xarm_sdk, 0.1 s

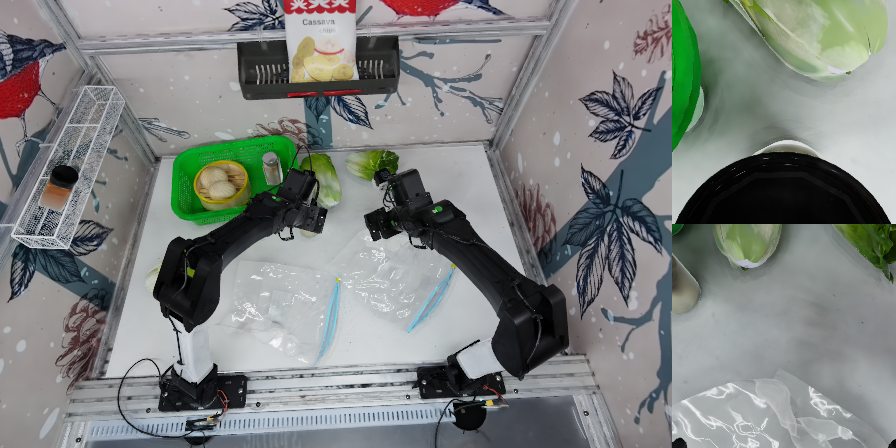R 359 -148 184, 56 24 -79, 40 -92 0, 90. L 428 55 98, 49 -18 -85, -35 -94 0, 86. Camera -141 -18 969, 53 -1 -85, -4 -100 -2
right.set_servo_cartesian([359.0, -147.8, 184.2, 179.9, -37.5, 23.8])
right.set_gripper_position(829)
left.set_servo_cartesian([428.2, 55.1, 98.4, -179.7, -31.4, -20.4])
left.set_gripper_position(789)

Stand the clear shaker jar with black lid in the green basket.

right.set_servo_cartesian([359.1, -147.7, 184.3, 179.9, -37.5, 23.8])
right.set_gripper_position(840)
left.set_servo_cartesian([441.4, 52.0, 76.5, -179.9, -31.3, -20.6])
left.set_gripper_position(794)
